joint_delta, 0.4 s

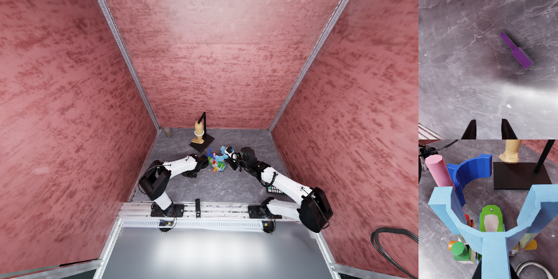R joints 33 69 42 -8 -17 -13, 282 -68 178, 51 67 -55, 81 -59 4, 14. L joints -42 94 57 -65 -27 -40, 219 214 69, 16 46 -87, -3 -88 -47, 24. Camera -130 52 873, 64 0 -77, 1 -100 1

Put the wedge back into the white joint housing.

R500500500500500500486 L443538501548415230501
